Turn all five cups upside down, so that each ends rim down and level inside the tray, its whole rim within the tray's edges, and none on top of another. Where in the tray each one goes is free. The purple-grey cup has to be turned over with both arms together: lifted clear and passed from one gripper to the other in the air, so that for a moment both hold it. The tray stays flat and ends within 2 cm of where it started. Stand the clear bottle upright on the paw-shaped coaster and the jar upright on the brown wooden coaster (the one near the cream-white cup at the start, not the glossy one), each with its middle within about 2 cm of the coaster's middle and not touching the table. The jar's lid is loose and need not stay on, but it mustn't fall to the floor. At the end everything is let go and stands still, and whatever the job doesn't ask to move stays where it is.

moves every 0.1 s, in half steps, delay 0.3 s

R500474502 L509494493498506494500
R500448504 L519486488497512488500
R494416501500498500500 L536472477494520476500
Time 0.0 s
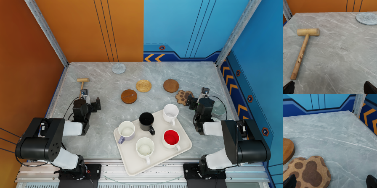C557 R586692369524535591597500475093 L423696371491540591600506508093

R488394499500498500500 L550462470491528467500
R490430495 L540478475490522473500
R483468485486496499500 L544486470485526469500
R480498476478496500500 L549488468483528467500
R460498459472494500500 L555472465485532463500
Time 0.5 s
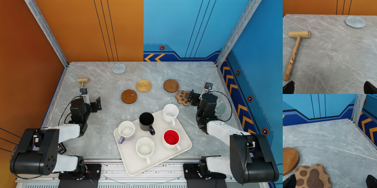C557 R585676370523531592597501475093 L429689368505540591600495497093

R443482449472492500500 L558458469489532461500
R450482452476494500500 L548464478489528467500
R455496446470494499500 L546470478489526469500
R457510437464496497500 L546468476489526469500
R450510432464494497500 L546462476492526471500
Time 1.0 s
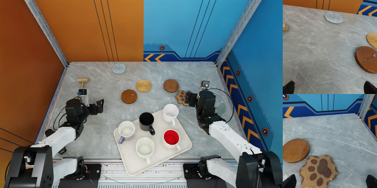C557 R575675364516544588599497484093 L437686362527545585595476482093

R448504430466494497500 L544454476493526468500
R452502426466496497500 L546452476493526468500
R456502427466496497500 L544454476493526468500
R456500427466496497460 L546452474493526468500
R458502425463498495460 L544450474493526468500
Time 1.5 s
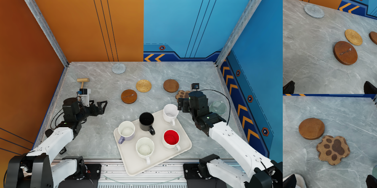C557 R563677352509562578600493494093 L444683357546544577587459471093

R458504427463498495468 L544448474495526470500
R458508427463498493488 L544446474495526468500
R460508425463496493493 L544446474495526468500
R458504427463496493500 L542446474495526468500
R456502427463496495500 L544442474495526468500
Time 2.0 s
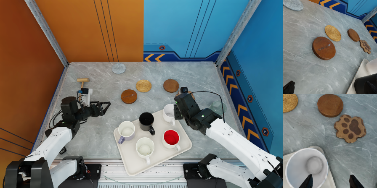C557 R549677340503578563600492505043 L452678352564539567574443463093

R454502426463496495500 L546440472497528468500
R456504425463494495500 L544440472497528470500
R453504424461494495500 L546436472499528470500
R451504422461494495500 L548434472501530468500
R451502424463494495500 L546434474501528470500
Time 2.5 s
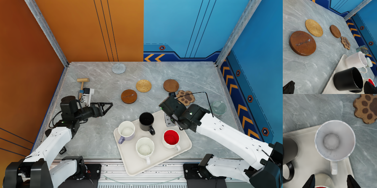C557 R537677328501589545598492515042 L458674347577531555557429460093

R453502424461492495500 L544436474501528470500
R455500423461492495500 L544444472499528470500
R458500427463494495500 L542450472499528470500
R473498444471496494500 L530464477498522478500
R482498451475498494500 L524470478498518480500
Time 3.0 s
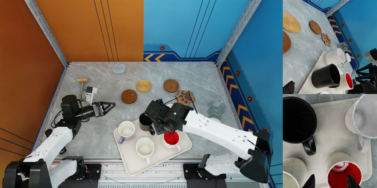C557 R524678316499597525597495525042 L466665343589518543538419455093

R486496457479498494500 L522470480499516484500
R484496457481496494500 L522476480499516484500
R487496461481496494500 L519478482499514486500
R491496467483498493500 L515482485499512488500
R496496472487498493500 L513482485501512492500
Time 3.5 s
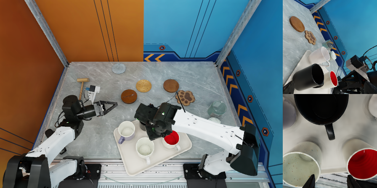C557 R516679308498599511595499530042 L471661340594508533524415454093

R498496472487498493500 L511484487501510492500
R498496474489498493500 L511488487501510494500
R498496476489498493500 L511490487499510494500
R500496478489498493500 L511490487499508494500
R504496482492500495500 L507492489500506496500
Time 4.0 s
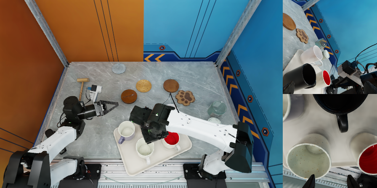C557 R513679304498600504595501532042 L472659339596503529517413454093

R509496485496500494500 L505496492500506496500
R509494489496500494500 L503498494
R511494489498500494500 L503500494
R511494491498500494500 L503498494
R511494491498500494500 L501498494
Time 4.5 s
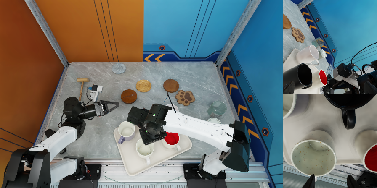C557 R512679302498600501595502533042 L473657338596501527514412454093

R509494493498500494500
R506496496
R504500498
hold
hold
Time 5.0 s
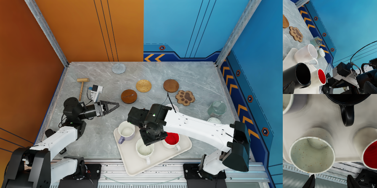C557 R513678301500600500595500533042 L474657337597500525512413453093

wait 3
R500516502
R500532502
R504560504
R504580504
R501584506
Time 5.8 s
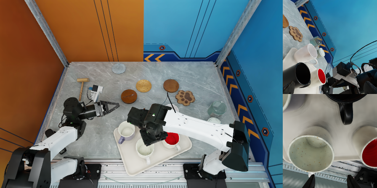C557 R513681301501600499595499533042 L474657337597500525512412453093

R493578511502500506500
R489566511505500508500
R489556511505500508500
R491542509505500508500
R493532509502500506500
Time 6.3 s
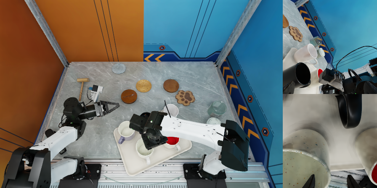C557 R515694300504600498594497533042 L474657337597500525512412453093

R495522508502500504460
R499514506502500502460
R501510506502500502480
R504510504500500500492
R504510502500500500492
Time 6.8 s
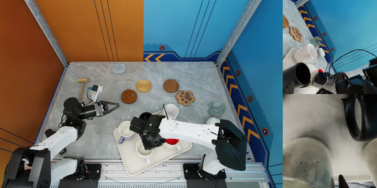C557 R514699301501600500595499533009 L474657337597500525512412453093

R504510502500500500492
R502482504500500504492 L501500492502502502500
R502456504501498506492 L501500484504504502500
R497434508506494522492 L501496470508508501500
R491412513509490537492 L500492456514512501500
R484408519514486553492 L502486448516514501500
R480422520517484561492 L501486446518516502500
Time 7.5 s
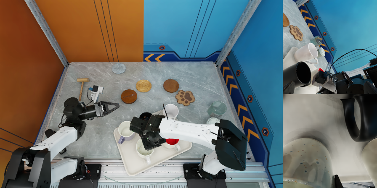C557 R515698301502600500594498533009 L474658336597501524512412454093

R479444516515480559492 L503488446518516502500
R469452517517480561492 L501492446516516503500
R456446522520478567492 L501496446514516503500
R448434526522478574492 L501496446514516503500
R442426531524476576492 L503496446514516501500
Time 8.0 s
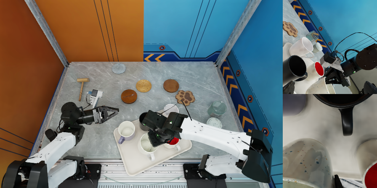C557 R518689303477597506590519538009 L474657327599500517509417445093

R440422531527476578492 L505498445514518501500
R436418529527474580492 L508498449512516501500
R436412527529474582492 L508494455512514501500
R436404527531474584492 L509494463510512501500
R436396527533472586492 L507498469508510501500
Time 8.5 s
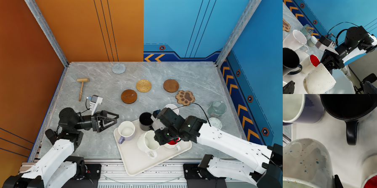C557 R517686306449585509578542546009 L474656318600499509505421438093

R438390527535472587492 L508500475506508501500
R440384527537470587492 L510500477506508501500
R442378525541470587492 L512500479506506501500
R446370525544470589492 L513500483504504502500
R450366522546470588492 L515498487506502499500
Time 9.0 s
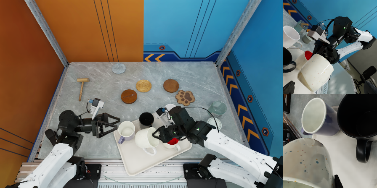C557 R514684310424564510559562551009 L476656312600500503501425434093

R456368520545472583492 L515496491
R463376513542474571492 L514496497504498500500
R470380506541476563492 L514494499506498499500
R478384502539478557492 L514494499506498499500
R484392499538480551492 L516494499506498499500
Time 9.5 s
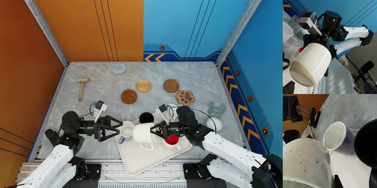C557 R509679315406534509532573560009 L479656308600500498498425434093

R488400497536482549492 L516492499506496499500
R492404497536484545492 L516492501506496499500
R494410495533486537492 L510490503506496499500
R496414494533488531492 L505490508506494499500
R498420494532490525492 L501488508506494499500
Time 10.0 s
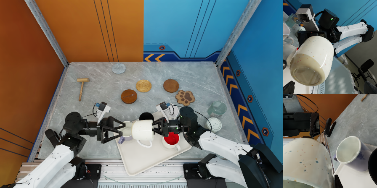C557 R506674316401515505515574566008 L482657307600501496498426433093

R500432496528492522492 L501488506506496499500
R500440496526494518492 L500486504506498498500
R500442498524496518492 L500486504506498498500
R500446498521496516492 L500484504506498498500
R500452500521498514492 L500484502506498498500
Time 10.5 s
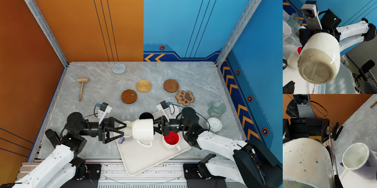C557 R506670316400508503508572569008 L483658307600501497499425433093

R500460500517498511492 L500486502506500498500
R498468502515500509492 L502488500
R498478504510500505492 L502494500
R499488506504502504492 L500496500
R499494506
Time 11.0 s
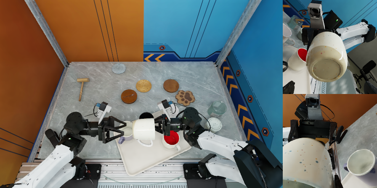C557 R506665315400502500502567574008 L483656308600501498499427432093

R499498506
R499502506
R499504506
R498504504
R498506502
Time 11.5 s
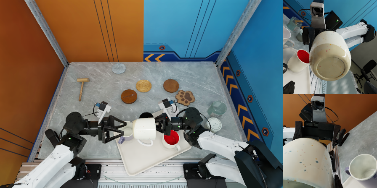C557 R506662315400500500500565576008 L483655308600500498499428431093

R498506502
R500506502
R500504502
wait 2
L506500498
L512500497500498502500
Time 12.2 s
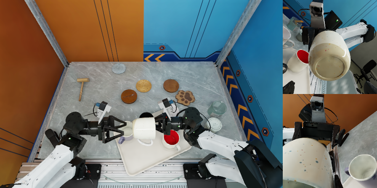C557 R506663315400500501501565576008 L483655307600500498498428431093

L518498498
L518500502498496504500
L519506506499492506500
L517508507499492506500
L517510509499492506500
L517512511498492504500
L519510510498494504500
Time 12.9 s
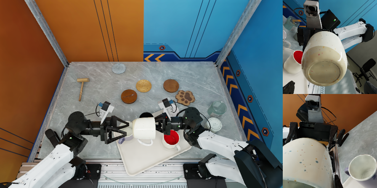C557 R506663315400500501501565576008 L487654306600501497499428431093

L519510508500494502500
L519508510
L519504508
L515502509
L515500509
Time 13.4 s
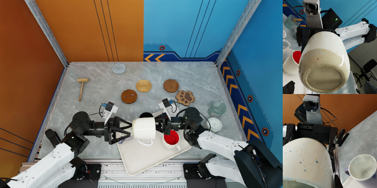C557 R506663315400500501501565576008 L490655306600502497500427432093

L517498511
L519498508
L519498508
L519500508
L519498508
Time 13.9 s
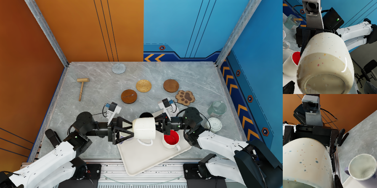C557 R506663315400501501501565576008 L493655306600503498501427432093

L515496507
L515498509
L517498507
L519500508
L521498506
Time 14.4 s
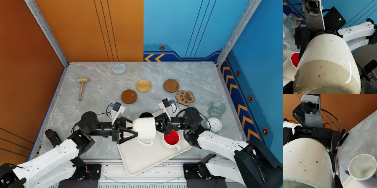C557 R506663315400501501501565576008 L497656306600503498501427432093

L519498508
L519498506
L517498509
L511498507
L505498508
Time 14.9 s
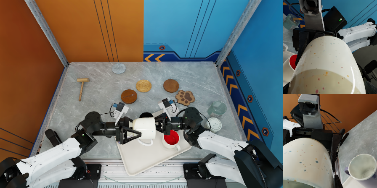C557 R506663315400501501501565576008 L501656306600504498501427432093

L502498506
L502498504
L502500504
L502500504
hold
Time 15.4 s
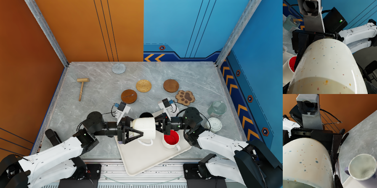C557 R506663315400501501501565576008 L501656307600503499502427431093

hold
L500500502500500500460
L500500500500500500460
L500500500500500500460
L500500498500502500460
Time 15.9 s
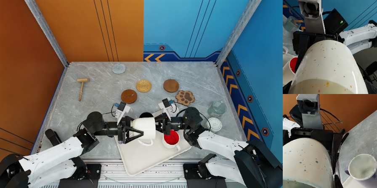C557 R506663315400500501501565576008 L502656307600503500503427431088

L500500498500502500460
R500502500500500500523
R500500500500500500523
R500502500500500498518
R500510498 L498488498
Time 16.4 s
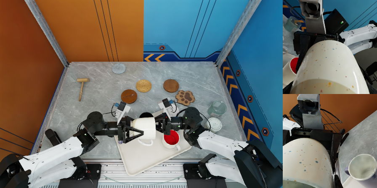C557 R506663315400500501501566575012 L502656307600503500503427431088

R500514498 L498482498508500495490
R500514498 L498482498508500495490
R524514500 L498482496506500496490
R550514504498502494500 L498484498506500496490
R573518510497504488500 L500490498502498502490
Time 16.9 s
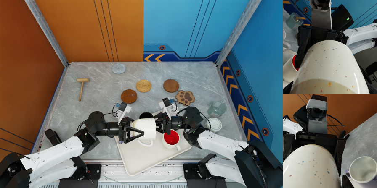C557 R506661316400500501500565576030 L502658308600506500504426433088

R581532507492502481500 L502498498499496508490
R579546507484500475500 L502504496497496514490
R577548508477500470500 L501512492492492527490
R577546504471500466500 L499522490489490537490
R559542489472498472500 L498526494489490535490
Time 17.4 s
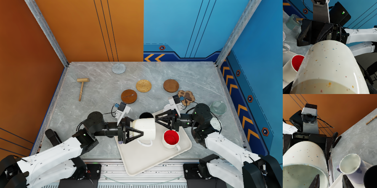C557 R519661322401505510511562577030 L502657306600507500505427432088

R565548483467498469500 L491540493487486541490
R575550484463502465500 L489552491484484550490
R554542475468498473500 L489544491485488541490
R558540475469500470500 L487538493488486543490
R560538477469500468500 L485540491488484545490
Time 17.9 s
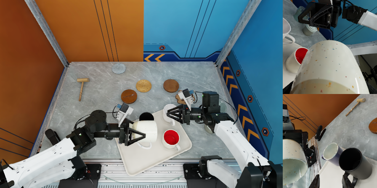C557 R534664330405526517530564571030 L502659304597526504522427436088

R549530482474500474500 L487532493489488539490
R555528489474502472512 L487534489487488541490
R559530491469504470512 L485544491486486547490
R548526494472504476507 L486540495487486541490
R556528499472506474500 L485540489486486543490
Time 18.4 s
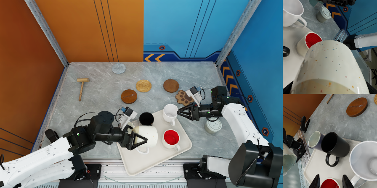C557 R546669332413546518546563563035 L501662301589546507541430441088

R560530499469508470500 L481542490486482547490
R548524498474506476500 L483536493487484539490
R556526501472508474500 L481536490486484543490
R560530501470510472500 L475540490484482548490
R550524500472508478500 L479534492487484541490
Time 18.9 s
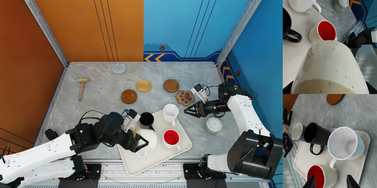C557 R559672337425564519563557553042 L501666298575566508559440446088

R556528503472512476500 L477538486486484545490
R560528503468514473500 L471542484486482549490
R550524500470512478500 L473538488488484543490
R558528503470514476500 L469540487488482547490
R562530501468516473500 L463542485486482553490
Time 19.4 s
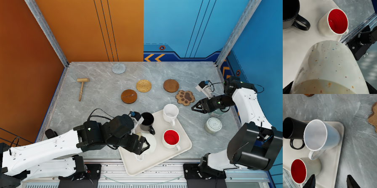C557 R570675341440578518575547546042 L500669295559580508573450453088

R552526500470514478500 L467536487488484547490
R556528501470516476500 L463540485488484549490
R564530503468516473500 L454542482487482555490
R552526500472514478500 L456538484490484551490
R556528499472516476500 L456540484488484553490
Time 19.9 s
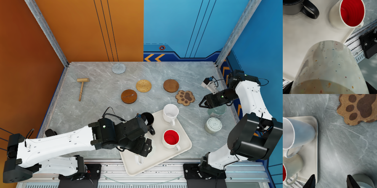C557 R582678347457589515586535536042 L501673293542590506584463460088

R552528496472516478500 L447540484490484553490
R554526499472516478500 L447538484491484555490
R548528498474514480500 L447546484492486549490
R537526491475512484500 L445548487494488545490
R529522488477512488500 L445548489495490541490
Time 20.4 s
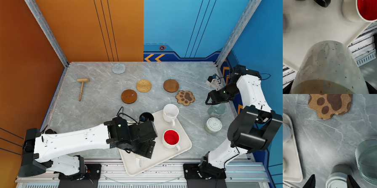C557 R594680352475596510594521527042 L501677291524597502592478467088

R521520486479510492500 L445546491495490539490
R517518485479510494500 L445546491495492537490
R513520485480508496500 L445546493497492536490
R511520485482508498500 L443546491497494536490
R511520485482508498500 L443550491497494536490
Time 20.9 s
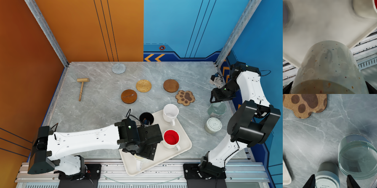C557 R601682354487599506597512521042 L501681290516599500594485470088

R509518485482506500500 L443550491497494536490
R505516486484506501500 L443542493497494534490
R500516482484506503500 L443536493497494534490
R496516478484504505500 L443532493497496532490
R494516478484504505500 L443532493497496532490
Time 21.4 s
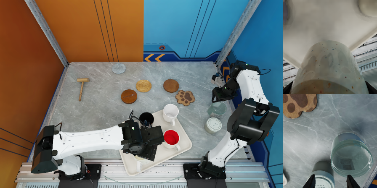C557 R604682355491600505598508519042 L501684289513599500595488471088

R494516480486504505500 L443530493499496532490
R494516480486504505500 L443530493499496532490
R495514482488504505500 L445526493499496530490
R495510486490502503500 L449518494498498524490
R497506490494502502500 L459508495498498518490
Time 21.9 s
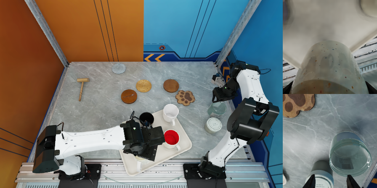C557 R604684354491600501598509517042 L500686289509600500596491472088

R498502496 L472502496497500512490
L482498498499500508490
L490498499
L494498499
hold
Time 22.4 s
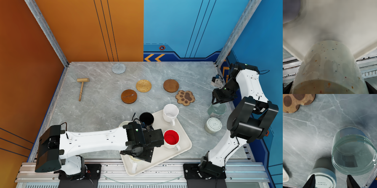C557 R603684352490599498598510516042 L495688288500600499596499473088

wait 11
R500516502 L504518502
R500530502 L506538501
R500556500 L506560501
R500578496 L506572501
R502582498 L510570503
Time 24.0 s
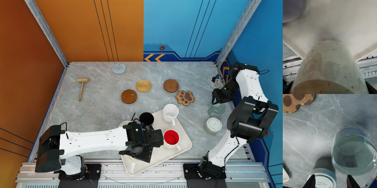C557 R604685353490599499598510516042 L494690288499600499596501473088

R504578504 L512564503
R505564510 L514550505
R505552510506500498500 L512542503
R503540508 L510534503
R502530504 L508530501
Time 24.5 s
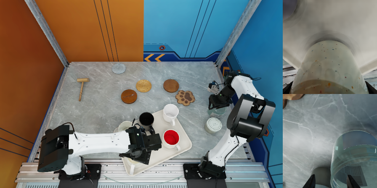C557 R603699351489599496598512515042 L493701288498600499596501473088

R500520500502500500460 L504528502500500500514
R500514498500498500460 L504528500500500500506
R500512496500498500480 L504528502500500500505
R498512494498498500495 L502524500
R497510492498498500495 L502522500
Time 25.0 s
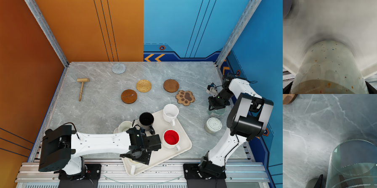C557 R604703353490599499598510515006 L494702288500600499596500473092

R497510492498498500495 L502522500
R498488494 L502494500
R496466494 L502464500
R494454499 L502430500
R490444503 L502404500
